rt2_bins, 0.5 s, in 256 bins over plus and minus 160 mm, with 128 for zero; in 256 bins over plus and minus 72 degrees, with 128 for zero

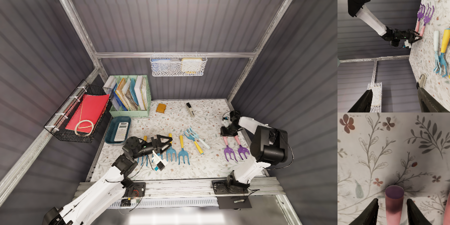R 334 -384 24, 10 1 -99, -3 -100 -1, 40. L 183 55 258, 29 -95 -5, 1 5 -100, 67. Camera -50 59 796, 63 -1 -78, -2 -100 -1

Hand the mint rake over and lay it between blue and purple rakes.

0 108 183 171 129 115 159 145 127 128 128 128 129 128 70
